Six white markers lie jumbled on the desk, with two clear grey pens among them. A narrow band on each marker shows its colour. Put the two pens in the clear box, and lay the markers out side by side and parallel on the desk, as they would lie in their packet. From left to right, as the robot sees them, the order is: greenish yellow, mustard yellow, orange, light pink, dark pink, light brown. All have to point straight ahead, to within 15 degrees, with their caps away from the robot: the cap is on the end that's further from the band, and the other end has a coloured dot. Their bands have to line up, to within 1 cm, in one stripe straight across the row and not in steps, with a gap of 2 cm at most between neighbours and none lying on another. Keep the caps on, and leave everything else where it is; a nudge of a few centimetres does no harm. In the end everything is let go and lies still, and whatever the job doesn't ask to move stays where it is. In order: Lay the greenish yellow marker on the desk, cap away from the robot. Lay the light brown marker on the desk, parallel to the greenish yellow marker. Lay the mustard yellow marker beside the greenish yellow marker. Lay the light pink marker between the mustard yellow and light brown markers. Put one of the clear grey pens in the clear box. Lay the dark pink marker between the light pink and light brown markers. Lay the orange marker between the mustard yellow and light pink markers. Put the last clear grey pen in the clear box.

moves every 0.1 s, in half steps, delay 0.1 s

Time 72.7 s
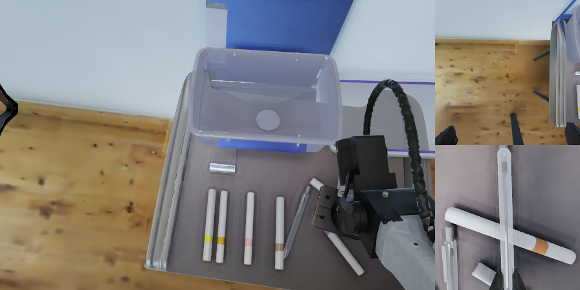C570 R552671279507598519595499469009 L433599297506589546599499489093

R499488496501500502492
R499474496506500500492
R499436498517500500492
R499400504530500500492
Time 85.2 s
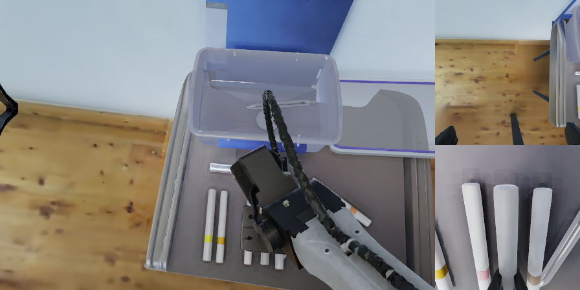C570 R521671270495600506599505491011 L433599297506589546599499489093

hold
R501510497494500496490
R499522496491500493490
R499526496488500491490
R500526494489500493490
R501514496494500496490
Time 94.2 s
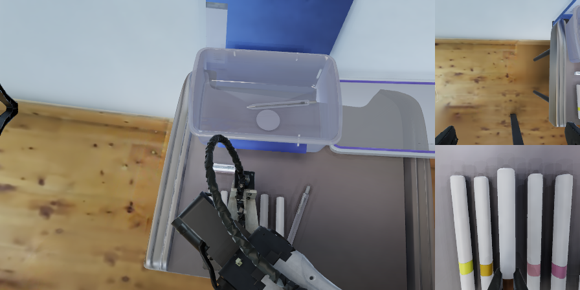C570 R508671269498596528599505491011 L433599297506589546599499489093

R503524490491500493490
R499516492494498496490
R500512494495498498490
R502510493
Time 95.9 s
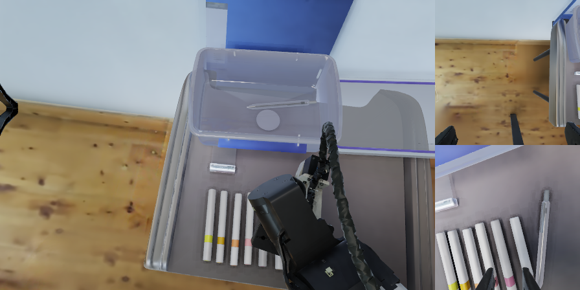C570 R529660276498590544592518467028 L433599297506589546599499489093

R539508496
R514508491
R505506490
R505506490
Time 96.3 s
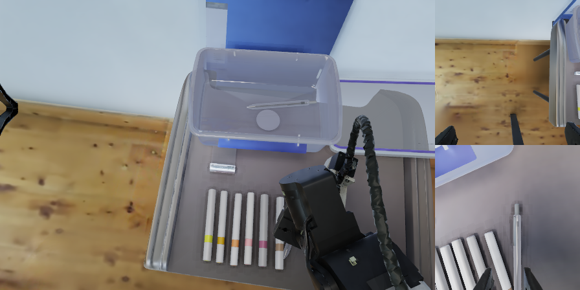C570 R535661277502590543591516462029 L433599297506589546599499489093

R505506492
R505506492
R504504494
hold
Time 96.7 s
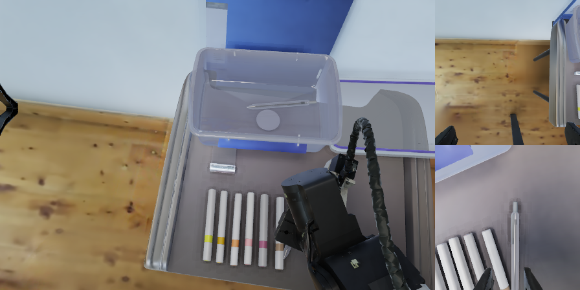C570 R536661276502591542591516462029 L433599297506589546599499489093

hold
hold
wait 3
R500518500490502497500
R501538502482504492500
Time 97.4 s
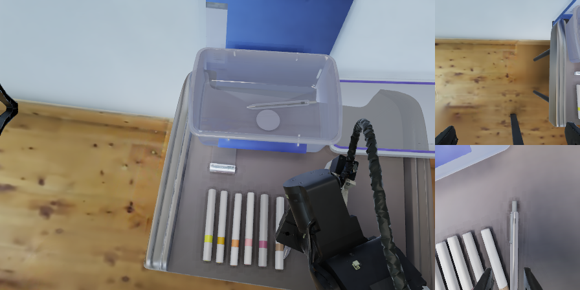C570 R536661276501591542591516463029 L433599297506589546599499489093

R499556503472504489500
R498558507470504488500
R493540517478504491500
R492530520483502493500
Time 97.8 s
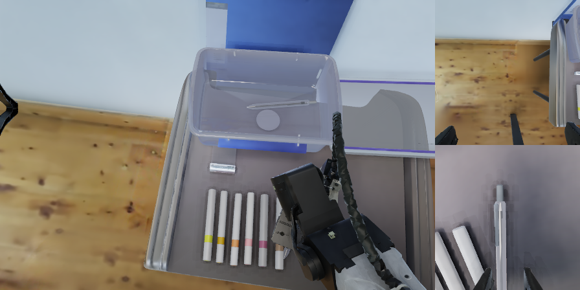C570 R537672274508596526592503461029 L433599297506589546599499489093

R495518515490502495500
R495512510493502498500
R497504510497502499486
R495500510498502501486
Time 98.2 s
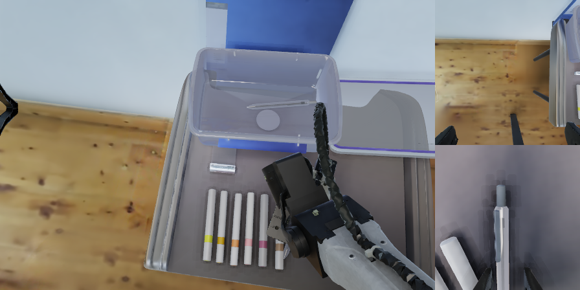C570 R536675275510598519592498461027 L433599297506589546599499489093

R496500508497502499485
R498500507497502499493
R498500507497502499488
R498500505497502499490
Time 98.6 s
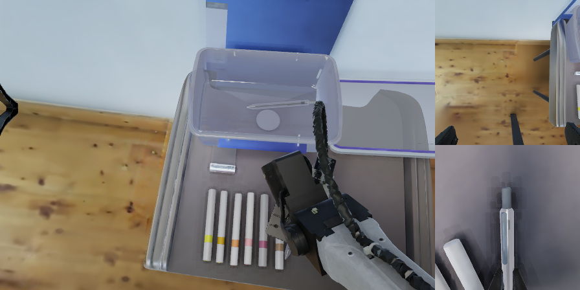C570 R536675275510598519592498461010 L433599297506589546599499489093

R499500504497502499492
R500500500499502498492
R501500497500502500492
R501486497503502501492
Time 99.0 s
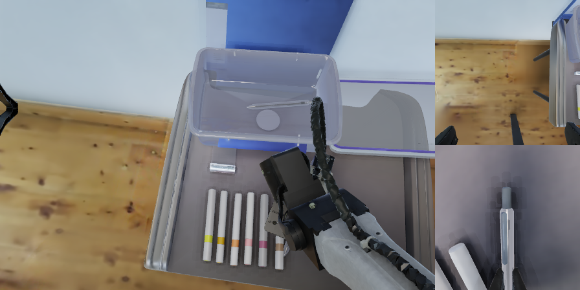C570 R536675277510598519592498461009 L433599297506589546599499489093

R502474499507502502492
R500436500517502505492
R499400504526502508492
R500370506533502509492
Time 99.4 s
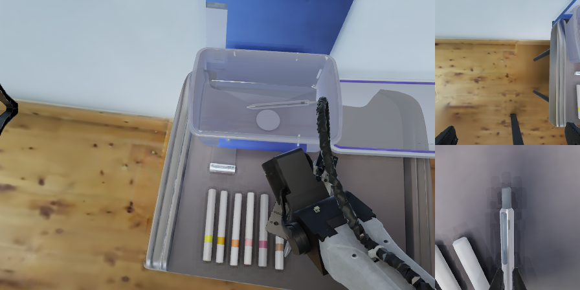C570 R536671276509597522592501460009 L433599297506589546599499489093

R500358506535502509492
R495368527531512508492
R490380548524522508492
R475422590513540512492
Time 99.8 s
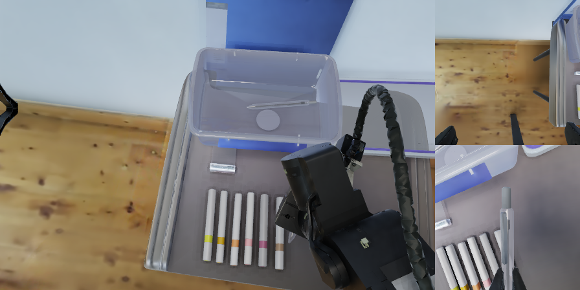C570 R534648280503591541589516458009 L433599297506589546599499489093

R465458621504554518492
R459490640500564523492
R458498647503570526492
R457494650510572528492
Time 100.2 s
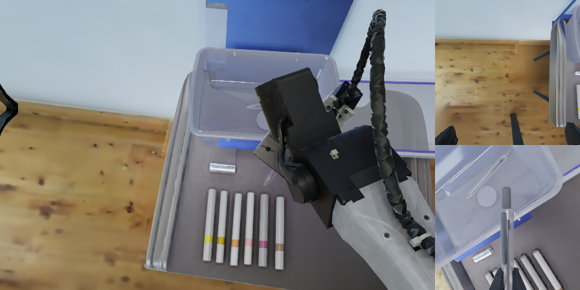C570 R527642300505591540575523438009 L433599297506589546599499489093

R460492655513576529492
R465524645511574526492
R470554634508572521492
R482594592500556513492
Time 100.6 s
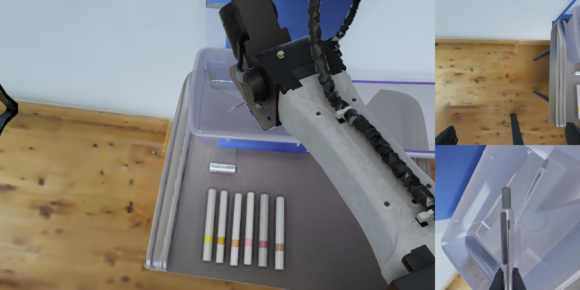C570 R519644326506591542546535418009 L433599297506589546599499489093

R492612560498542507492
R501606527498526501492
R503590520502516499492
R505568513503508497492
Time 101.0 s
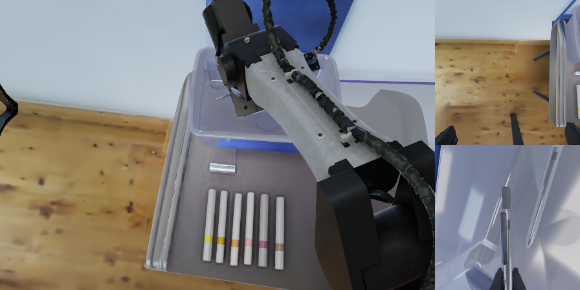C570 R516661334510593536528532410009 L433599297506589546599499489093

R505554509501506497492
R506534506
R508520505
R509514501
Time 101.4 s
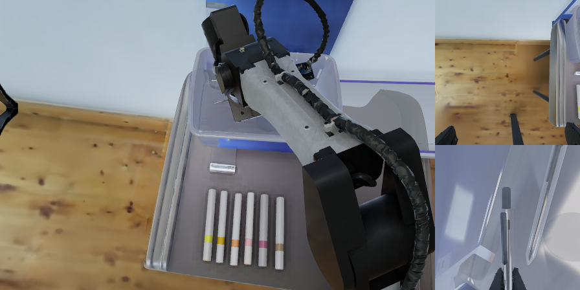C570 R516668335510593536525533409009 L433599297506589546599499489093

R508514499
R510514498
R510514498500500494492
R510514498
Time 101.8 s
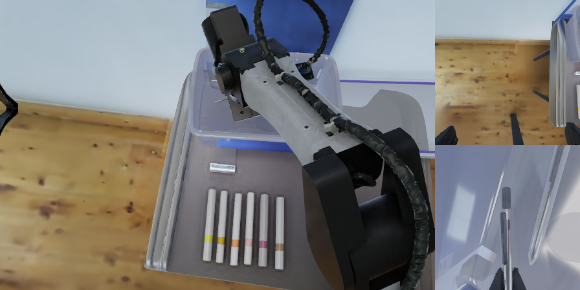C570 R516668336510592537525533409009 L433599297506589546599499489093

R508510499
R504506501
hold
hold
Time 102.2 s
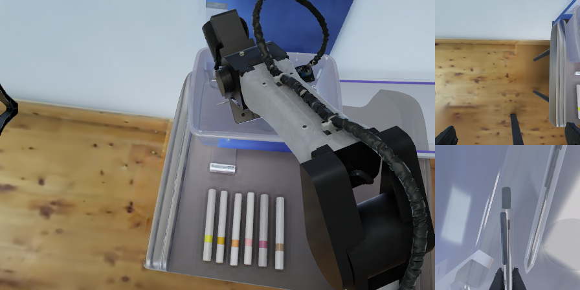C570 R517670335512592536525533409009 L433599297506589546599499489093

hold
hold
R500498500500500500516
R500498500500500500516
R500484500503500501513
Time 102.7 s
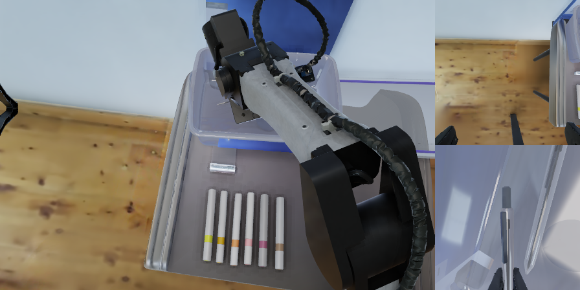C570 R517670336513592537525533409017 L433599297506589546599499489093

R498472501
R498434494505496502500
R498394488507492502500
R498350454504468499519
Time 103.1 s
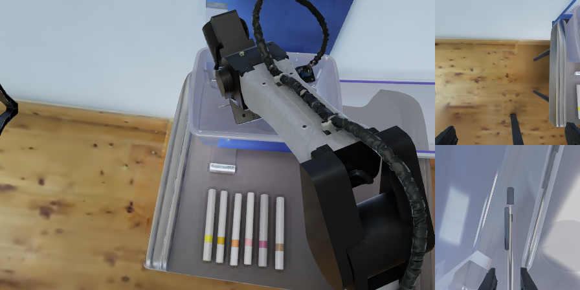C570 R517669335513593535526531409024 L433599297506589546599499489093

R495312423503446497519
R494304377495418493528
R493328339486400484518
R492388314475388473510
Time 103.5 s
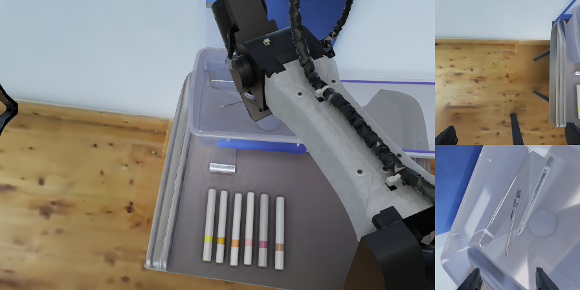C570 R519643325507591541547533418055 L433599297506589546599499489093

R489436304472382463500
R490478303474382458500
R496492312481386458500
R498492354490408467500
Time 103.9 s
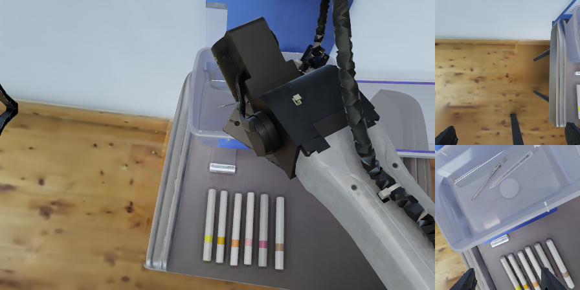C570 R518633298503594534588513454060 L433599297506589546599499489093

R500486396497430475500
R504486445501458485500
R504490471501476491500
R503492484501488497500
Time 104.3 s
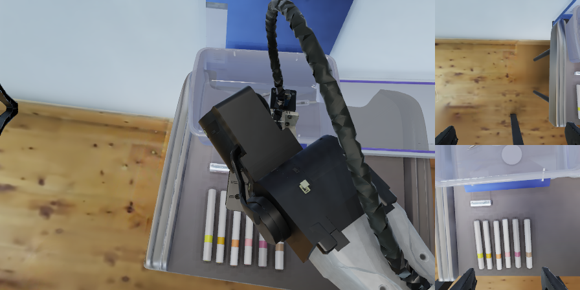C570 R518632283504595532599501487060 L433599297506589546599499489093

R502490487502494499500
R500490487
R498488488
R498490490
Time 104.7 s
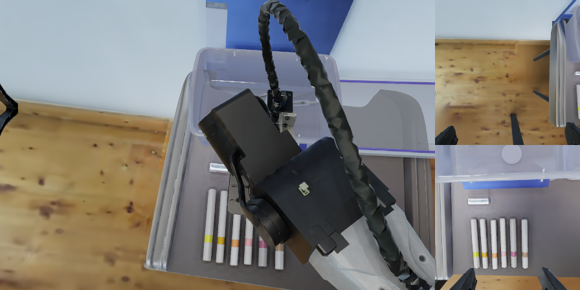C570 R518632282505595532599499490060 L433599297506589546599499489093

R499494492
R501498496
hold
hold
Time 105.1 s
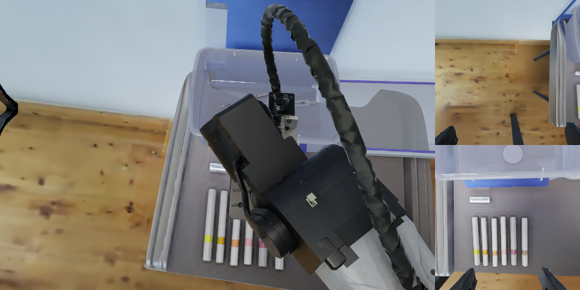C570 R518631281504594533600499491060 L433599297506589546599499489093

hold
hold
hold
hold
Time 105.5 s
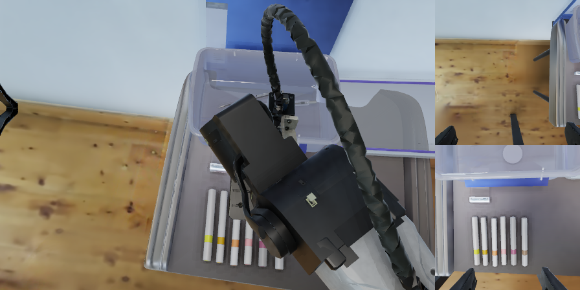C570 R518631281504594533600499491060 L433599297506589546599499489093

hold
hold
hold
hold
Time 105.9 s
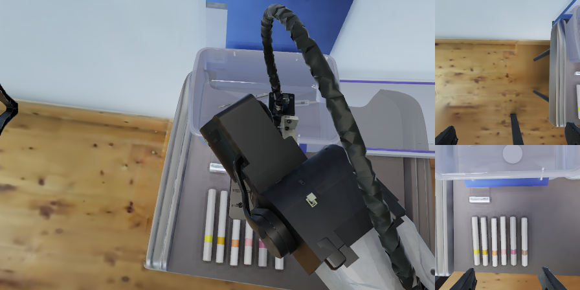C570 R518631281504594533600499491060 L433599297506589546599499489093

hold
hold
hold
hold
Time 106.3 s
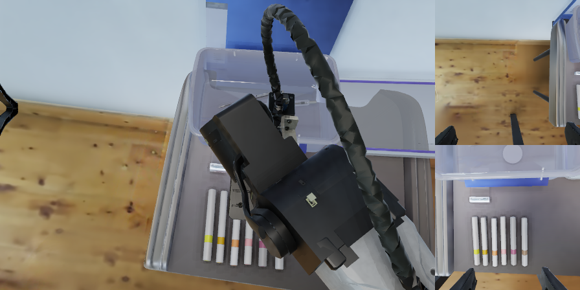C570 R518631281504594533600499491060 L433599297506589546599499489093

done
